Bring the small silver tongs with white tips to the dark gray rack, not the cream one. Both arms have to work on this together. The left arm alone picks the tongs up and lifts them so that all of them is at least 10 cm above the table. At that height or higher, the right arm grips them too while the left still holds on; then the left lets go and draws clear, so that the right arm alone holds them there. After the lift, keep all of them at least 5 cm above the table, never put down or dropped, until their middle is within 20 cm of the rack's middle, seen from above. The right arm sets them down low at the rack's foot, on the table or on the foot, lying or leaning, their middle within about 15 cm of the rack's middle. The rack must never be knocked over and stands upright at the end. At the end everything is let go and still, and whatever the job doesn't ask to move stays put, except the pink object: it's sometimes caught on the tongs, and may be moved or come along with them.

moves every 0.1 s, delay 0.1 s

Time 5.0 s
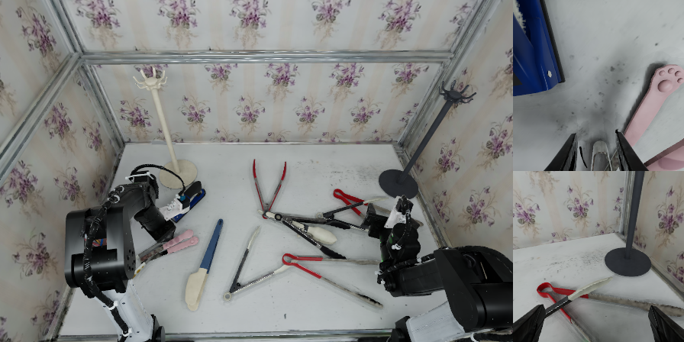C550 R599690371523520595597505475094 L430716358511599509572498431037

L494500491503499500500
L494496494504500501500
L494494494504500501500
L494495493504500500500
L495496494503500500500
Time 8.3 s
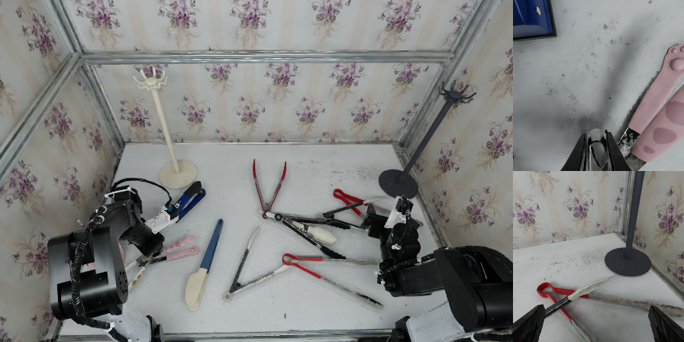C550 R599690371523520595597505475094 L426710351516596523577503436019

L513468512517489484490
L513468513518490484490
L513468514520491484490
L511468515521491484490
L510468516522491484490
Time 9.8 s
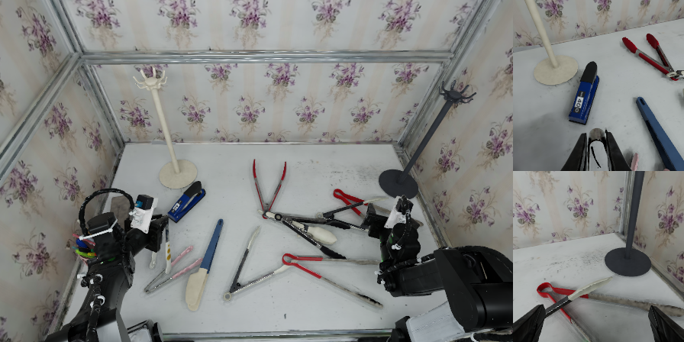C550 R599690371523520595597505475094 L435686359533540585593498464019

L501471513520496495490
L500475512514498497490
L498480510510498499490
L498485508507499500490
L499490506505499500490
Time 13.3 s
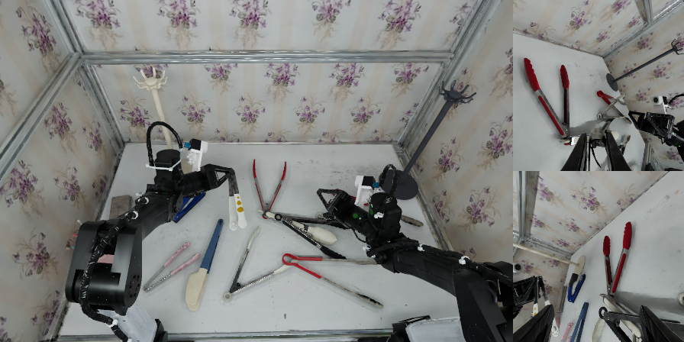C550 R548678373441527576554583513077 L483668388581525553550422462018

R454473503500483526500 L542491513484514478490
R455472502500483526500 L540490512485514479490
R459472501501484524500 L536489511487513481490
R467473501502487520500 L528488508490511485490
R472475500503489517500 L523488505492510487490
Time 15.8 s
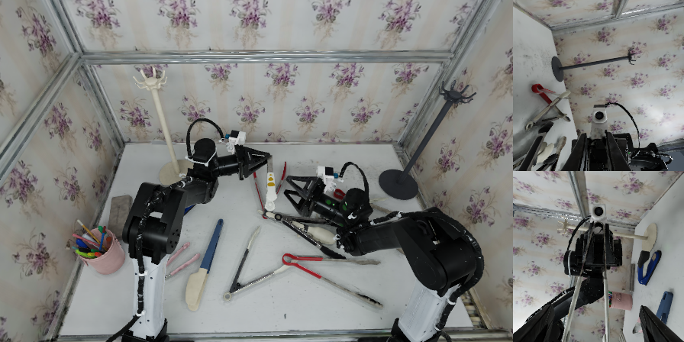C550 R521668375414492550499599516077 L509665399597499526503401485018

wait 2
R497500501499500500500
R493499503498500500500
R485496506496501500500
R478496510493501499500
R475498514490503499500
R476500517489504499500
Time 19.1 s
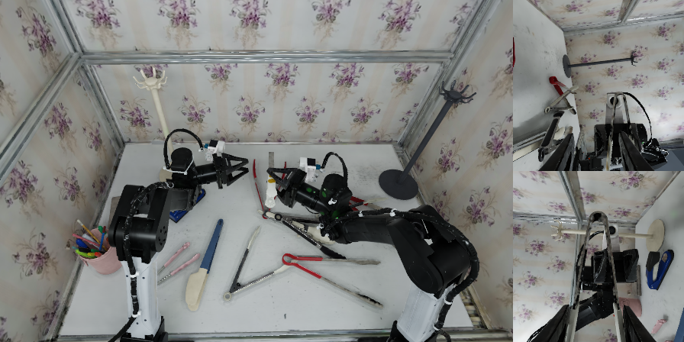C550 R509664380415497552500600507047 L491671396596501528504401490043

R531517517496502484490 L477480487504503499500
R530517517496502484490 L486481488504503499500
R531516518496501483490 L492481491504503500500
R531518517495500481490 L496481493504502500500
R531520517494499480490 L497480495504501500500
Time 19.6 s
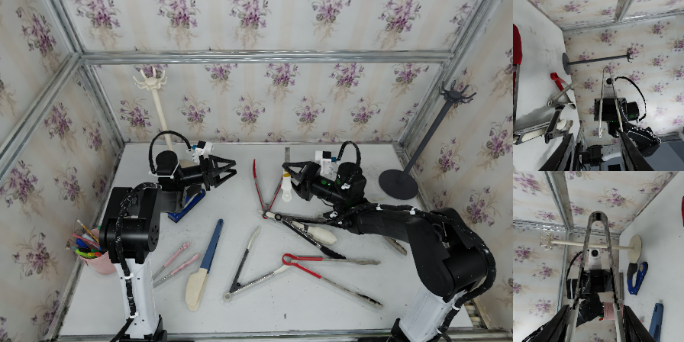C550 R521666387417509555515599506047 L484671393596499526502401489043

R535520517494500480490 L497480496504501500500
R536522516494500479490 L497481496504501500500
R534523514493499480490 L497481496503500500500
R536523514493499480490 L497483498
R537524514492499479490 L498490499
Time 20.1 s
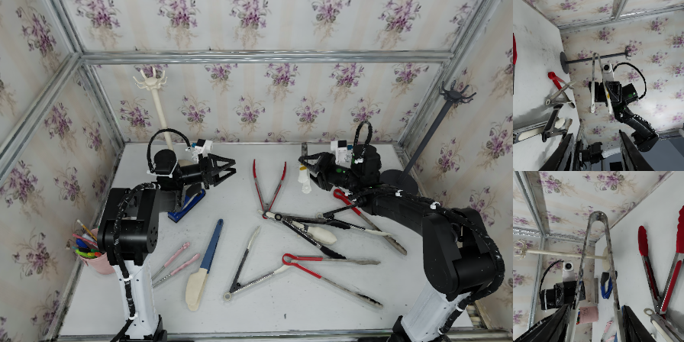C550 R536668396423528558536593504047 L484667392597499525502401485043

R536528513491499480490
R536535514490500479490 L500505501
R538542514488500479490 L500505501
R537544513487501479490 L500504501
R540542514488502479490 L500504501
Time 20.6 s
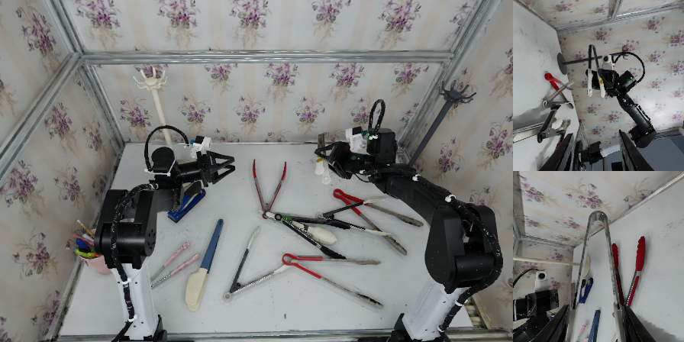C550 R550668404432544559556583503047 L483665392597498525502401484043

R542539514488502479490 L500503501
R540537513489502479490 L500503501
R542538514489502479490 L500503501
R543539512488502479490 L500502501
R542538512488502480490 L500502501
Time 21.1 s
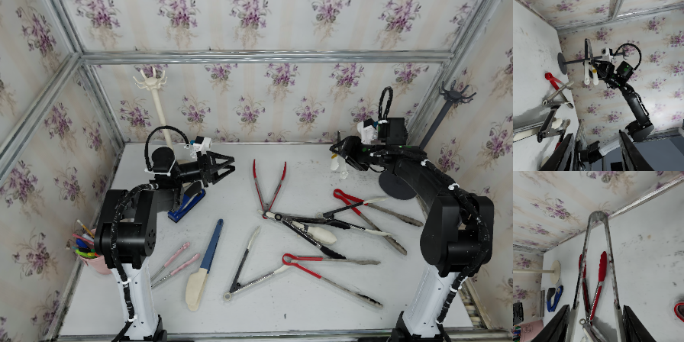C550 R564672412446559560573568499047 L483665392597499525502401485043

R543539512488502479490 L500502501
R544539511487503479490 L500502501
R542538510488502480490 L500502501
R543538509487503480490 L500502501
R545538509487503480490 L500502501
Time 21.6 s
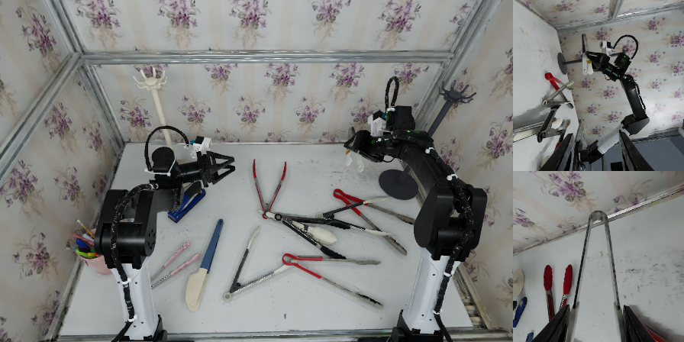C550 R581676421464572560588548495047 L483665392597499525502401485043

R543537509487503481490 L500502501
R543542508487503480490 L500502501
R543547507486503479490
R536547503487503482490
R529555501487503482490
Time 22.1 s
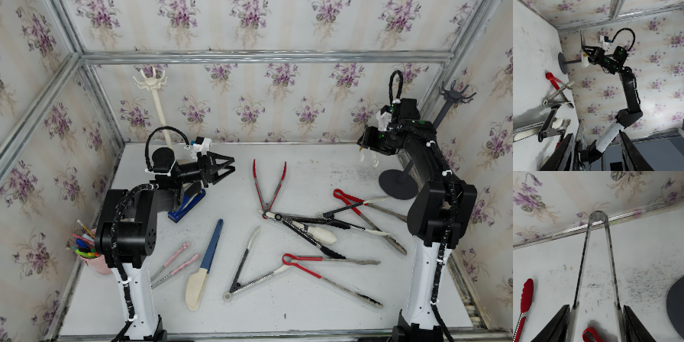C550 R594680429482578559595529491047 L483666392597499525502401486043

R524562499487503483490
R519560500488503484490
R517564502490503486490
R513561502492503487490
R509559501493502489490
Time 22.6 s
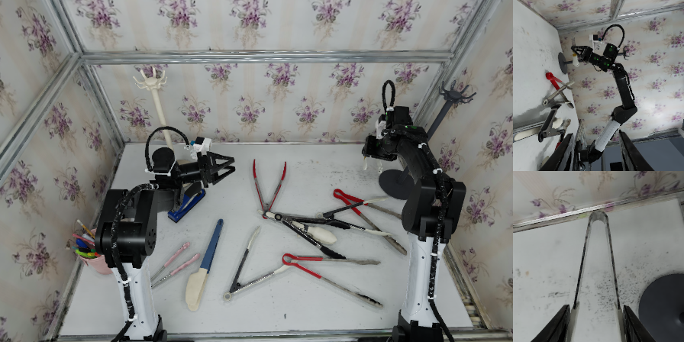C550 R602695432499584554599510487047 L483666392597499525502401486043

R504551499493502492490
R502548498493501494490
R501545496493501496490
R501545495493501496490
R500546493492501497490
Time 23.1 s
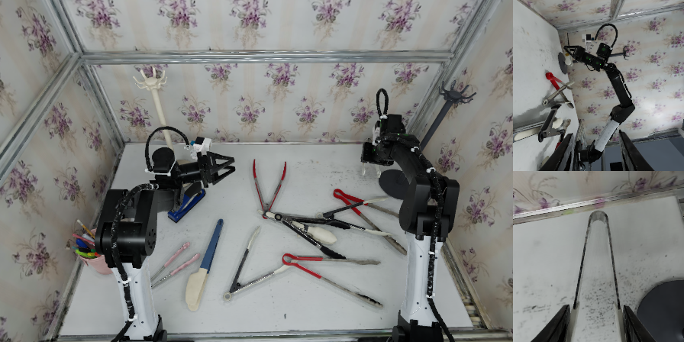C550 R604701433504583555599504486047 L483666392597499525502401486043

R499545493492501497490
R499543492492501498490
R498541492492501498490
R498541491492501498490
R498542491492501498490
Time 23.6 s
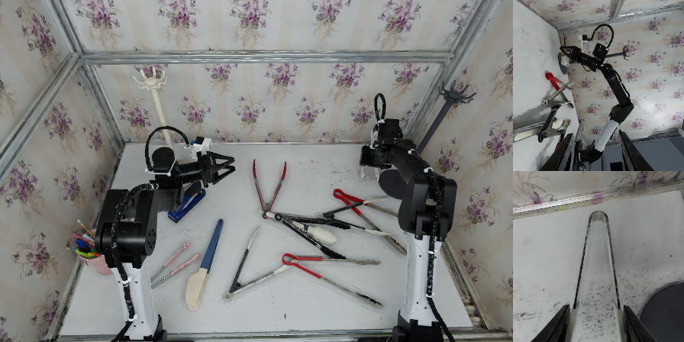C550 R604706434506583555599503485047 L483665392597499525502401485043

R498541490491500498490
R498538490491500499490
R498535490491501499490
R498533490491501499490
R498532490492501499490
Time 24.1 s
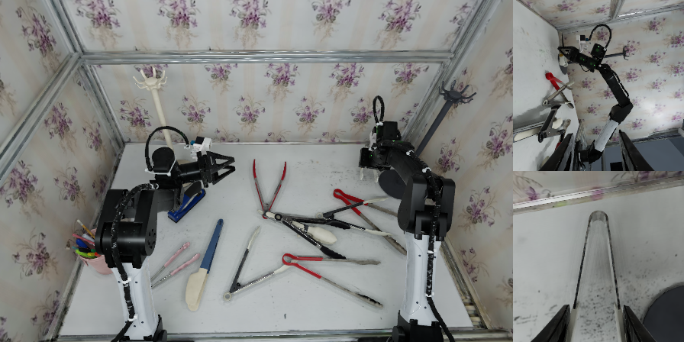C550 R604708434506583555599503486047 L483665392597499525502401485043

R498532491492501499490
R498529491492501499490
R499520492494501499490
R500508494496501499490
R501498497
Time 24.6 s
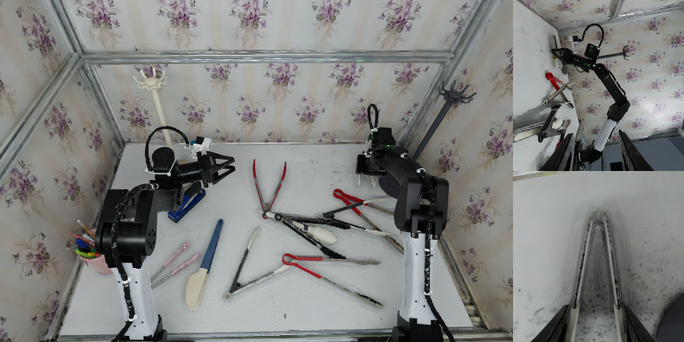C550 R603717432507587549599500485047 L483665392597499525502401485043

R501496499
R501496500
R500495501
R500495502
R500494502
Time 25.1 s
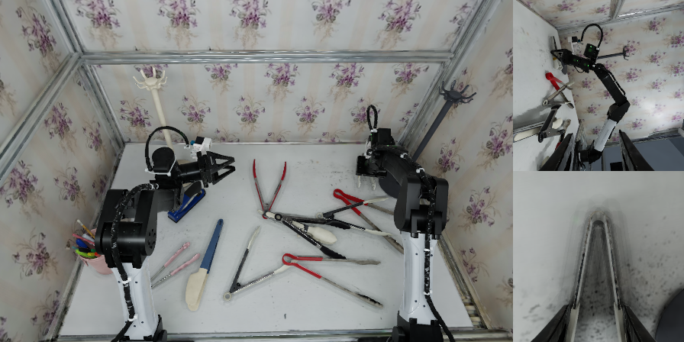C550 R603718431508588547599500485047 L483665392597499525502401485043

R500494502
R500494503
R500494503
R500495503
R500496502
R500498501
R500498501
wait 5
R500499500501500501517
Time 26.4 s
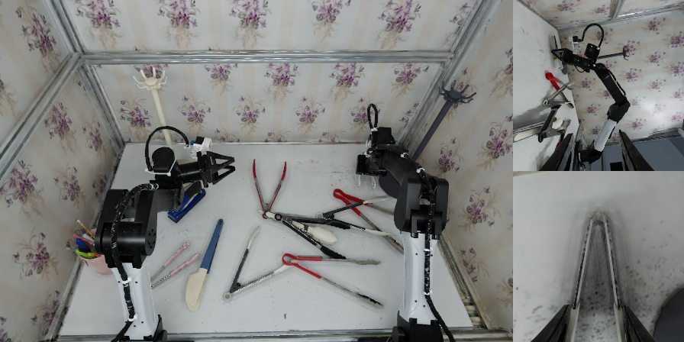C550 R603717431508587548599500485047 L483665392597499525502401485043

R500499500501500501517
R500499500501500500516
hold
hold
hold
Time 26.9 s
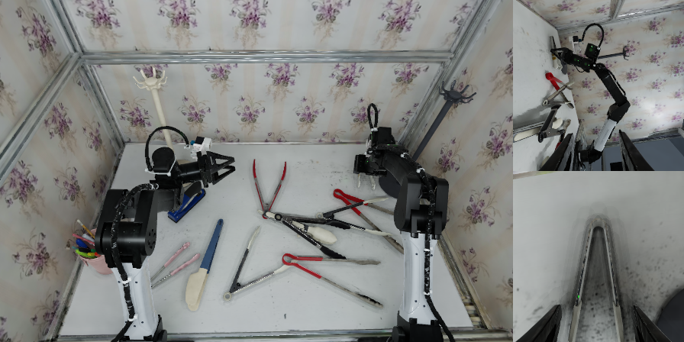C550 R603716432508587549599500485063 L483665392597499525502401485043

R500493498
R500485499
R499468493
R498453487
R496442475
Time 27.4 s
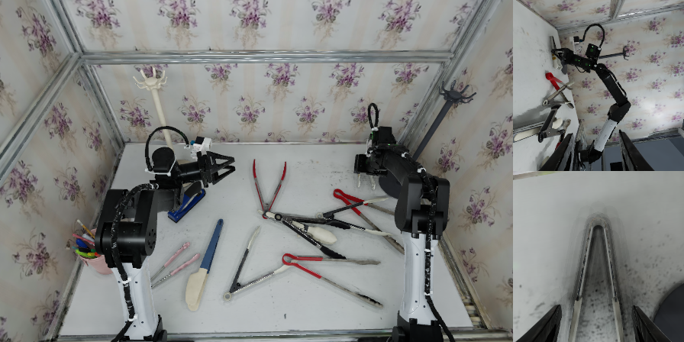C550 R603712430508587549599500485063 L483665392597499525502401485043

R495442465
R494460464497499501500
R494476471496499501500
R495497481495499501500
R496510486494499501500
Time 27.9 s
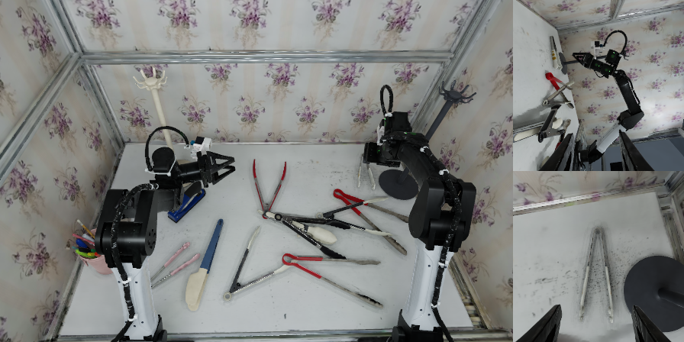C550 R603691422508584553599501485063 L483665392597499525502401485043

R496513491494499501500
R497509494495499500500
R497507495496499500500
R497506496497499500500
R497505498
